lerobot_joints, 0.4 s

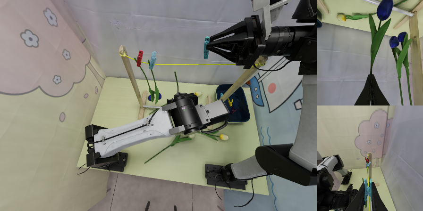R joints 11 104 139 -65 -74 -27, 321 -80 508, 5 99 -14, 100 -6 -4, 15. L joints -68 116 126 -84 -52 105, 284 -24 289, 79 15 -59, -23 97 -5, 3. Camera 58 9 730, 36 9 -93, 12 -99 -5
{"right_j1.pos": 11.0, "right_j2.pos": 104.4, "right_j3.pos": 139.4, "right_j4.pos": -65.2, "right_j5.pos": -73.8, "right_j6.pos": -27.0, "right_grip.pos": 16, "left_j1.pos": -67.7, "left_j2.pos": 116.1, "left_j3.pos": 125.6, "left_j4.pos": -83.8, "left_j5.pos": -52.2, "left_j6.pos": 105.4, "left_grip.pos": 4}

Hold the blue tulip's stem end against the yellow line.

{"right_j1.pos": 10.8, "right_j2.pos": 103.7, "right_j3.pos": 138.1, "right_j4.pos": -63.0, "right_j5.pos": -74.5, "right_j6.pos": -26.9, "right_grip.pos": 0, "left_j1.pos": -67.7, "left_j2.pos": 115.0, "left_j3.pos": 125.4, "left_j4.pos": -83.4, "left_j5.pos": -52.3, "left_j6.pos": 105.4, "left_grip.pos": 0}
